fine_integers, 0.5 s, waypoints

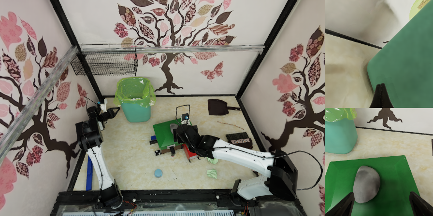R 306 -48 194, 82 14 -56, 17 -98 0, 83. L 563 383 74, 75 -64 -17, -40 -64 66, 0. Camera -124 62 889, 64 0 -76, -2 -100 -1
30633,-4760,19376,-26933,-2370,-14321,8330,56328,38308,7444,19175,233,12118,0

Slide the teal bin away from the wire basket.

30838,-1832,19428,-27027,-2840,-13997,8238,56882,32754,7198,18467,-55,11376,0
